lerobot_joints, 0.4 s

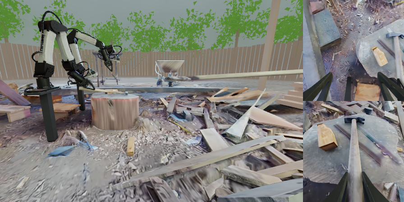R joints 72 107 32 10 43 50, 206 -15 258, 75 9 -65, 17 -98 6, 29. L joints -1 81 58 -48 0 -7, 307 266 396, 34 -1 -94, 11 -99 5, 93. Camera 523 -1158 404, 12 97 -22, 99 -12 0
{"right_j1.pos": 71.9, "right_j2.pos": 106.6, "right_j3.pos": 32.5, "right_j4.pos": 10.3, "right_j5.pos": 43.4, "right_j6.pos": 49.9, "right_grip.pos": 31, "left_j1.pos": -0.9, "left_j2.pos": 80.5, "left_j3.pos": 58.3, "left_j4.pos": -48.2, "left_j5.pos": 0.1, "left_j6.pos": -7.3, "left_grip.pos": 99}

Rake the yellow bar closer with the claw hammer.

{"right_j1.pos": 71.3, "right_j2.pos": 115.2, "right_j3.pos": 33.8, "right_j4.pos": 21.0, "right_j5.pos": 46.2, "right_j6.pos": 50.9, "right_grip.pos": 0, "left_j1.pos": -0.9, "left_j2.pos": 80.5, "left_j3.pos": 58.3, "left_j4.pos": -48.2, "left_j5.pos": 0.1, "left_j6.pos": -7.3, "left_grip.pos": 100}
